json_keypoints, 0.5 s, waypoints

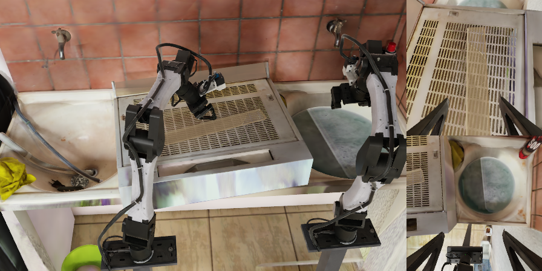R 270 -353 304, 46 -1 -89, 1 -100 1, 92. L 399 64 214, 15 -59 -80, -97 -24 -1, 77. Camera -694 178 1149, 72 -6 -69, -10 -100 -1
{"right": {"points": [215.6, -352.0, 411.2, 269.6, -296.9, 303.6, 271.2, -408.7, 305.3]}, "left": {"points": [380.5, 134.3, 309.3, 351.7, 52.2, 213.5, 445.9, 75.5, 214.3]}}

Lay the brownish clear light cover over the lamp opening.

{"right": {"points": [215.6, -351.9, 411.4, 269.8, -296.8, 303.9, 271.3, -408.6, 305.5]}, "left": {"points": [382.8, 121.1, 243.0, 352.4, 37.4, 148.9, 446.5, 62.1, 146.9]}}
